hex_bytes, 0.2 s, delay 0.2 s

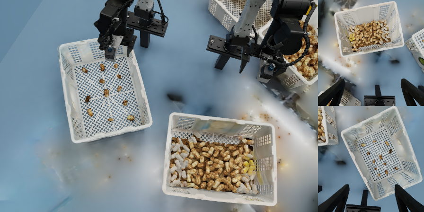R -101 877 484, -9 94 -34, -98 -2 19, 78. L 371 801 374, -12 88 -46, -96 1 28, 94. Camera 1297, 6 95 30, 100 -6 0

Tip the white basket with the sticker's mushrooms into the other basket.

7B974794A7D877775E3E18077D57B483182F7DA000
